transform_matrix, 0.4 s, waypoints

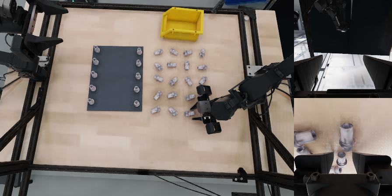R -136 -197 11, -11 57 -82, -98 -20 -1, 36. L 0 223 362, 0 -100 -4, 100 0 1, 80. Camera -296 -3 768, 28 0 -96, 4 -100 1
right matrix: 0.168 -0.980 -0.110 -0.136 -0.799 -0.200 0.567 -0.197 -0.577 -0.007 -0.816 0.011; gripper: 0.036
left matrix: 0.005 1.000 0.002 0.000 0.045 0.002 -0.999 0.223 -0.999 0.005 -0.045 0.362; gripper: 0.080

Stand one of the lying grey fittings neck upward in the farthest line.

right matrix: 0.170 -0.979 -0.111 -0.134 -0.798 -0.203 0.568 -0.193 -0.579 -0.008 -0.815 0.013; gripper: 0.032
